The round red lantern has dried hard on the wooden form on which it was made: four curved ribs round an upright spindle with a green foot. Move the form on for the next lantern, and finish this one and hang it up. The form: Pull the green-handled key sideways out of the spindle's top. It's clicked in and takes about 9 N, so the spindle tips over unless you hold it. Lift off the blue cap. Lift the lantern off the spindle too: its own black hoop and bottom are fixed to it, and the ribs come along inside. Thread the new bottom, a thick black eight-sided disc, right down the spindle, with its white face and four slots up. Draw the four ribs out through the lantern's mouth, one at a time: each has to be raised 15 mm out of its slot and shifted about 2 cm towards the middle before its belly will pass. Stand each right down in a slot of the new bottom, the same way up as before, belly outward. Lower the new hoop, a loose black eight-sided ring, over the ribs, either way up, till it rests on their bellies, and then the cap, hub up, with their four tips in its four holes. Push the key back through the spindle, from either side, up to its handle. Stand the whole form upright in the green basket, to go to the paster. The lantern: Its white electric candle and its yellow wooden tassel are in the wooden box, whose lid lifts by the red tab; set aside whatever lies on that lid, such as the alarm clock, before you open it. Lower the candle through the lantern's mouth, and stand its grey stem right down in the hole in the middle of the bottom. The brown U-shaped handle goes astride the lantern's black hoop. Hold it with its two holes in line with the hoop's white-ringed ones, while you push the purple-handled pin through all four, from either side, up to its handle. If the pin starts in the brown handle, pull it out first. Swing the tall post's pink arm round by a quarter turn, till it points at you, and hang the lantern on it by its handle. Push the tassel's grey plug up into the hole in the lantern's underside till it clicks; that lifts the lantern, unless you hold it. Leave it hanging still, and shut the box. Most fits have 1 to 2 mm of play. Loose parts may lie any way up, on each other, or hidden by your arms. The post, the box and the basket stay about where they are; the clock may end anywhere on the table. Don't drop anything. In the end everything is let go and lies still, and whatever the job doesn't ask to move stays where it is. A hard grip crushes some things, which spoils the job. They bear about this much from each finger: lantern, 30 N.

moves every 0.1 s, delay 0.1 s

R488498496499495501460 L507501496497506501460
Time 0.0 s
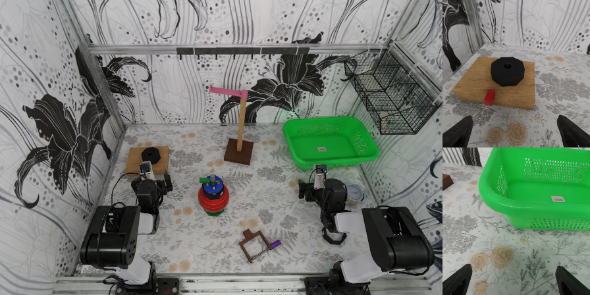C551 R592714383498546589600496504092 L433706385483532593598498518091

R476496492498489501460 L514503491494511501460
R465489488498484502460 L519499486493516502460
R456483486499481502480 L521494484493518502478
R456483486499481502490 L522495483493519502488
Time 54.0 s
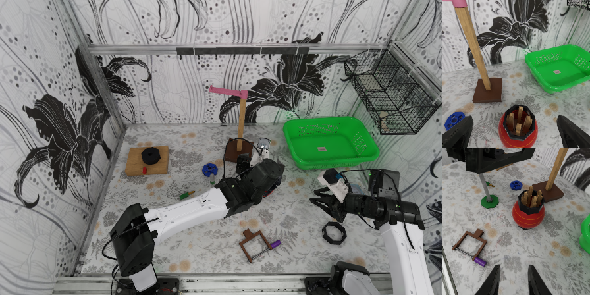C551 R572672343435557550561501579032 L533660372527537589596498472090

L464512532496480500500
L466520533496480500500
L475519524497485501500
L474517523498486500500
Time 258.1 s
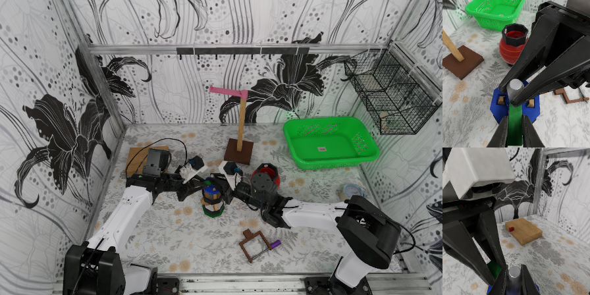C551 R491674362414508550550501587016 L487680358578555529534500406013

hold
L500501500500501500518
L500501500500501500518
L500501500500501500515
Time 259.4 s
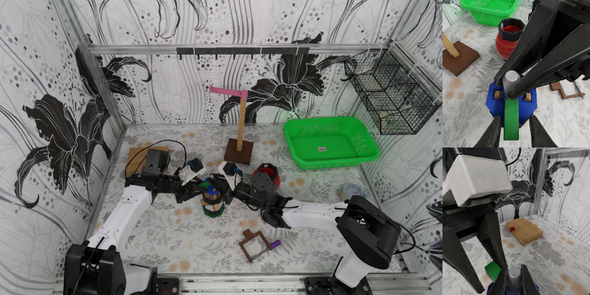C551 R491674362413508549549500587016 L485682357578557526533497406030

L481467494505500499500
L479480500506495498500
L475494508507490497500
L473500512506488497500
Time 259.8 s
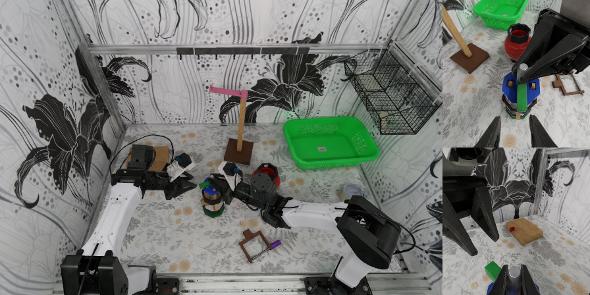C551 R491674362413508549549500587016 L477675357577555532538501407030

R500495500499500499490 L472506517507484497500
R501489500498500498490 L472508520509482496500
R501488500498500497490 L477506518509484497500
R501479500 L473505521510482497500
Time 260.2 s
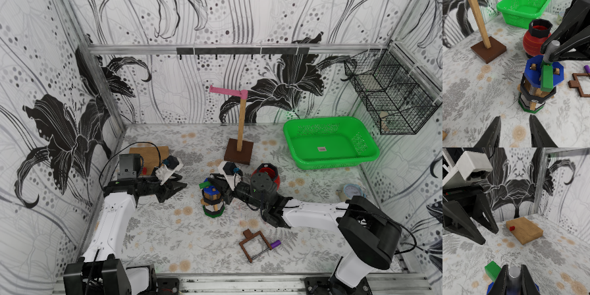C551 R491674362413510549549501587016 L468681360573552545552502415030

R501469501499501499490 L470505525511479498500
R501467502 L472504522509481499500
R504455508502504503490 L469505523510479499500
R506443514504506505490 L466504527511477499500
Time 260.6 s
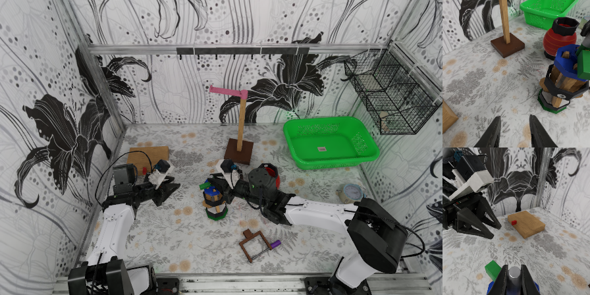C551 R491674361414519547548502587016 L461686364566547559566503425030

R505441515505506506490 L469503522510480499500
R508431522507509508490 L470501523510480500500
R509432521509509511490 L478493520509486501500
R511421529511512512490 L475499519508484500500
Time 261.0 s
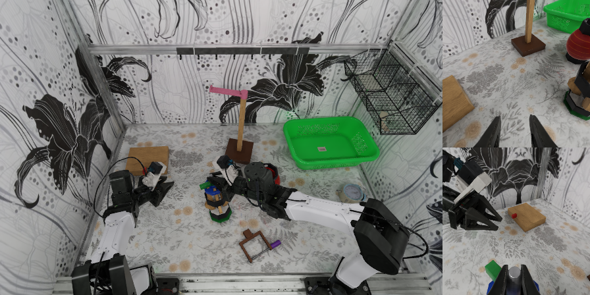C551 R491674362416529546549504587016 L453691368556543571577505437030

R509421525514510514490 L480497515506488500500
R508421522515509515490 L485497511505490501500
R505421519517508517490 L490493509505493501500
R503420517518507518490 L492493508504495502500
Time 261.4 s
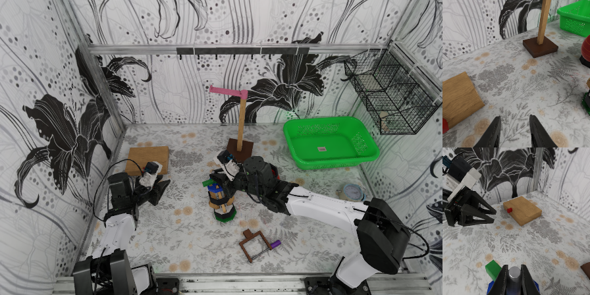C551 R493674365419535548553506585016 L449692371550540577582506444030

R503420517518507518490 L493494506503496501500
R503420516518507518490 L494495505503496501500
R502421515518506519490 L495496505502496501500
R500423511518504519490 L496497503502497501500
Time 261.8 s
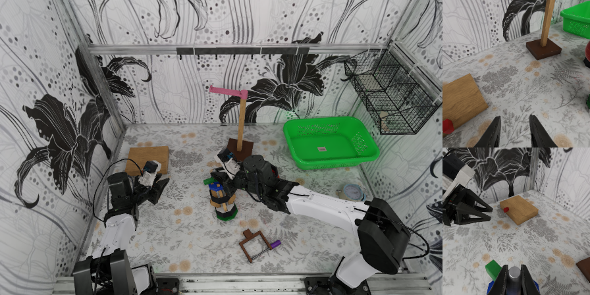C551 R494672367422535552557504582016 L448691372547538579584508446030

R500420515517504518490 L490504505502494500500
R503421521516506516490 L484511507502490499500
R507427528513509513490 L477516510503487497500
R512439532510511509490 L474517512504485497500
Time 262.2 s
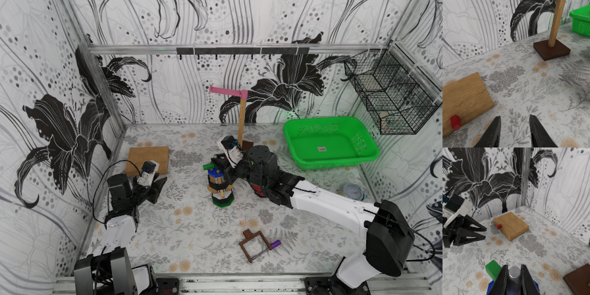C551 R495654373423522559561502579016 L445694374541538583588508453030

R509459524507509506490 L480508511505488498500
R510467523505509504490 L481504512506488499500
R510470523504509504490 L479503514507487499500
R512466527504509503490 L475510514506485498500
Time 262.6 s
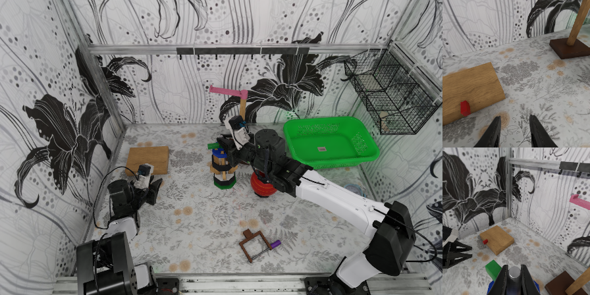C551 R501643380429520568569501572016 L439699377530535589594506465030

R508470524505508505490 L480508511505488498500
R510469526505509505490 L479505511506488499500
R511472527505510504490 L478503513507487499500
R513472529503510503490 L475510513506485499500
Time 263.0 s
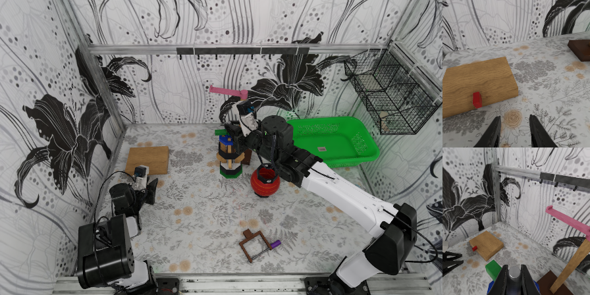C551 R506634385435518574575500566016 L433705379521533592597504476030

R509478525504508503490 L480507510505488499500
R512477525504509503490 L480504510506488499500
R514476524504510503490 L478503512507487499500
R517473526504511503490 L475509513506485499500
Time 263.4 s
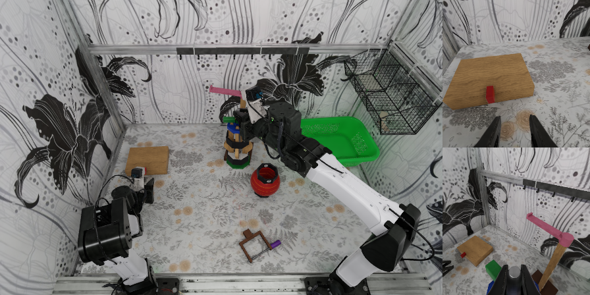C551 R514625391444519581582499557016 L427710382509531595599503490030

R511477523504509504490 L480506510505488499500
R514476522505510504490 L484500510506491500500
R516476522504510503490 L487497510506493500500
R520475523504511503490 L488502510505493500500
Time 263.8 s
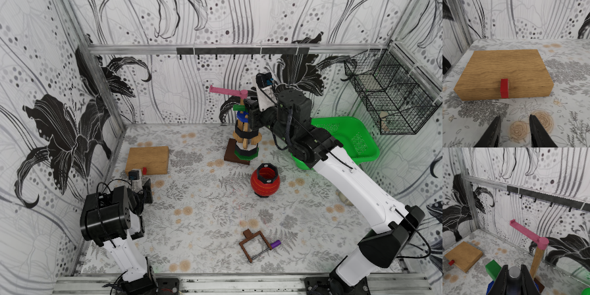C551 R521618394452518586587499549016 L423715383500530595600501500030

R514480522504509503490 L491501509503495500500
R518481521505510503490 L494497508503497501500
R520481521504511503490 L496493507504498501500
R523479522504512503490 L498494506503499501500
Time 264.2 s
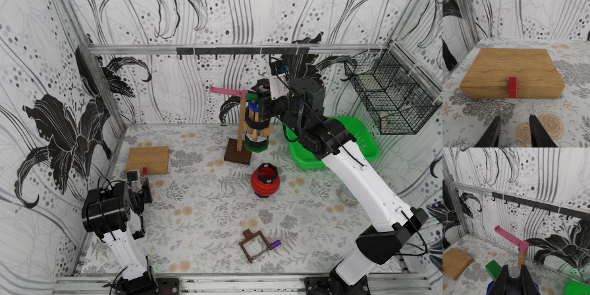C551 R530610396461517590592499540016 L420717384496529595600500505030

R518483522505511503490 L499496505
R521485524506512503490 L499498504
R524488528506513503490 L499499504
R528488531506515503490 L500500502
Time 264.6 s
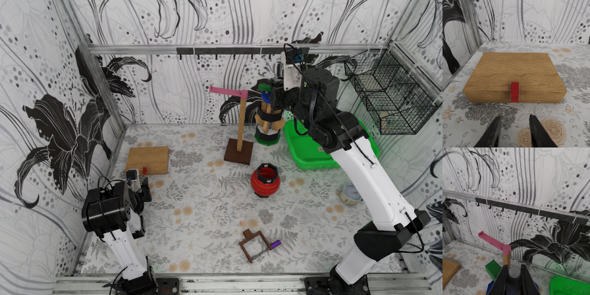C551 R540604398472516595596498529016 L420715385494527596600500506030

R520489529506513503490
R521494532507514503490
R522499536507514504490
R525502541507515504490
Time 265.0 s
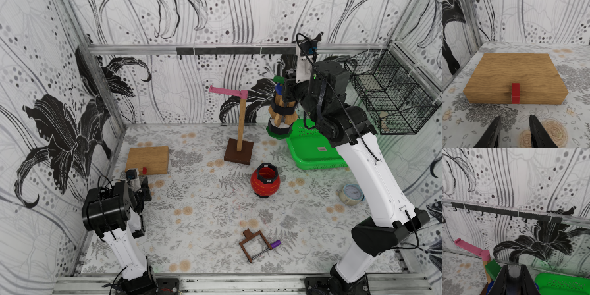C551 R550601402486515598599498515016 L419715386494527596600500506030

R529507546508517504490
R529508548509517503490
R528508546511517504490
R515504538511512504490
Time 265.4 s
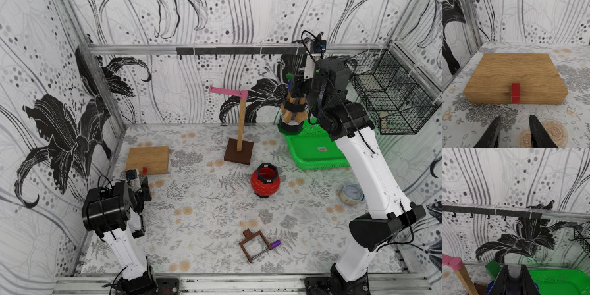C551 R564605411504516599600497496016 L419715386494527596600500506030

R516509537510512504490
R519513537509512503490
R525517539509514503490
R520515536508512503490
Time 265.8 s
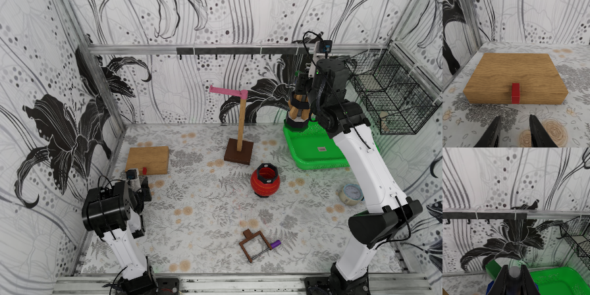C551 R571608417515514598599498485016 L419715386494527596600500506030

R523517535508513502490
R525518533509513502490
R529519533509514502490
R523515529509511502490
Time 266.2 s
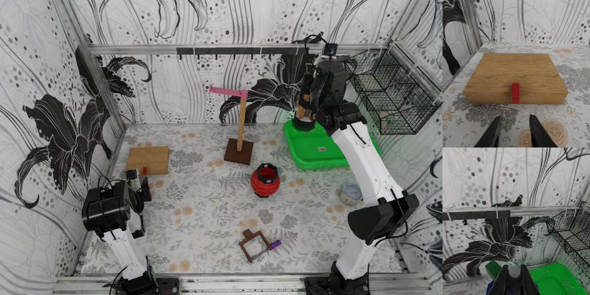C551 R581614422527514595596497473016 L419715386494527596600500506030

R526516528509512502490
R527518526509513502490
R532521527509514502490
R525519525508511501490
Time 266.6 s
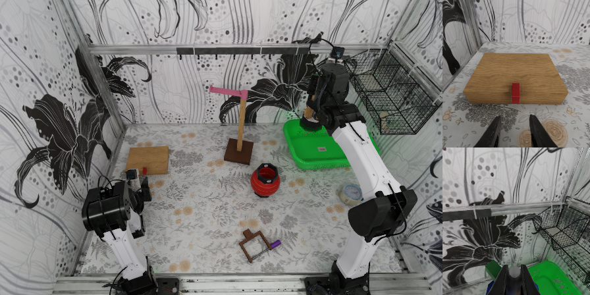C551 R590618425539513591592497461016 L419715386494527596600500506030

R527522524508512501490
R529524522508513501490
R531525521509513501490
R529531520508512501490
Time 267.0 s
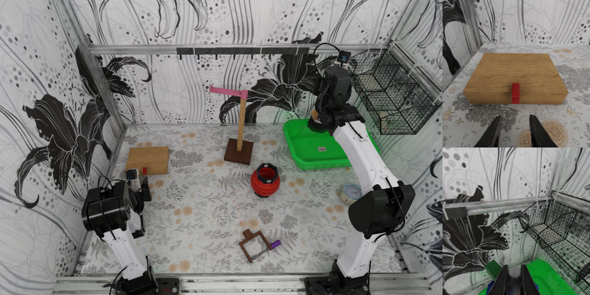C551 R599623427548512587588497452016 L419715386494527596600500506030

R525536518508510501490
R514538517507507501490
R504536516508503501490
R499531515509502501490
